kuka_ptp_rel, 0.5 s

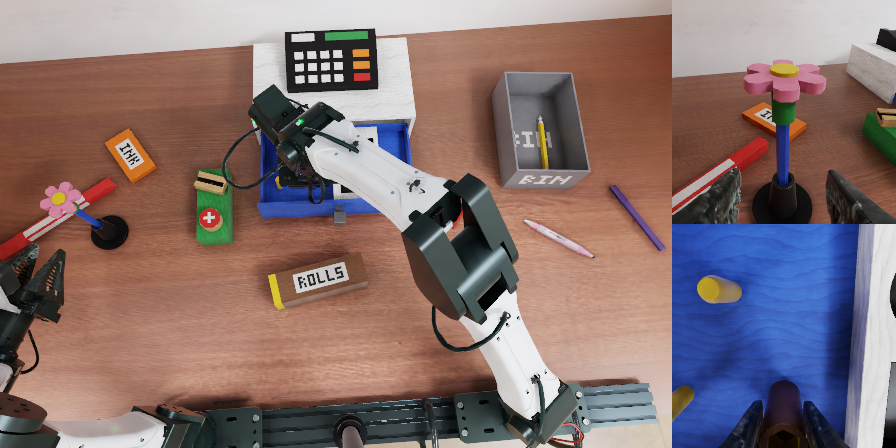R joints 37 138 115 -55 8 38, 421 53 51, 26 1 -97, -1 -100 -1, 19. L joints 66 99 35 19 79 43, 273 457 140, 95 -27 -14, -27 -96 2, 38. Camera 72 30 786, 32 -2 -95, -7 -100 0

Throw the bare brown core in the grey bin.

R: PTP_REL {A1 0.00, A2 -2.96, A3 0.24, A4 -1.40, A5 0.11, A6 -0.36}
R: GRIP(0.0)
L: PTP_REL {A1 0.00, A2 0.00, A3 0.00, A4 0.05, A5 0.00, A6 -0.09}
L: GRIP(39.5)
